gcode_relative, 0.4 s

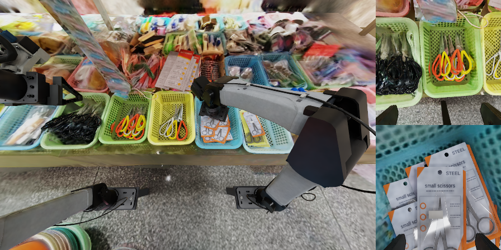R 357 -141 100, 30 -25 -92, -39 -91 12, 75. L 277 352 329, 47 -2 -88, -2 -100 2, 92. Camera 54 -11 575, 46 0 -89, -1 -100 -1

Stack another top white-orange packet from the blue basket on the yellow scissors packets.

T1 G91 G1 X0.2 Y0.4 Z-10.4 A0.0 B0.0 C0.0 S74.5
